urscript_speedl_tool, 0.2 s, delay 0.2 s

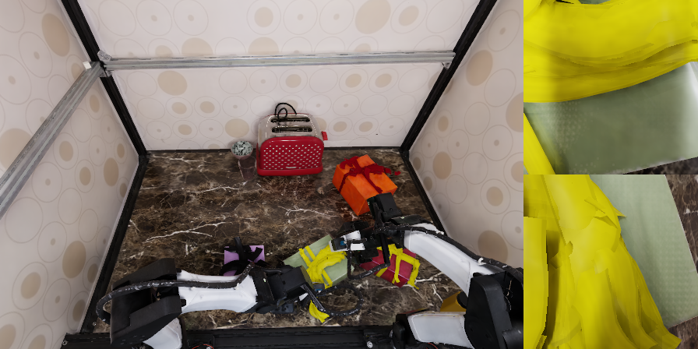R 255 796 379, -48 85 19, -20 -32 93, 71. L 78 832 263, 33 86 38, 6 38 -92, 70. Camera 877, 0 77 64, 100 0 0

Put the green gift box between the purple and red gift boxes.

speedl(in_tool([-0.029, 0.041, -0.021, -0.14, -0.11, -0.07]), a=5) # right
rq_move(69) # right
speedl(in_tool([-0.070, 0.012, -0.006, -0.03, -0.17, 0.06]), a=5) # left
rq_move(72) # left
